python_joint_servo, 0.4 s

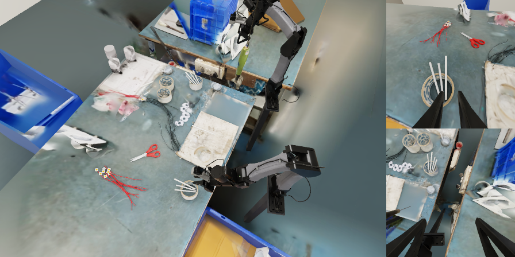R joints -41 89 110 -90 -17 -36, 268 -476 305, 46 1 -89, -3 -100 -2, 92. L joints 7 85 36 15 10 5, 403 337 101, 83 -6 -55, -6 -100 1, 27. Camera 364 702 1161, 8 -52 -85, -99 -15 0
right.servo_j([-0.718, 1.553, 1.922, -1.565, -0.298, -0.633])
right.gripper.move(0.092)
left.servo_j([0.124, 1.477, 0.637, 0.261, 0.166, 0.085])
left.gripper.move(0.027)

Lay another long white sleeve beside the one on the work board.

left.servo_j([0.192, 1.463, 0.615, 0.386, 0.268, 0.118])
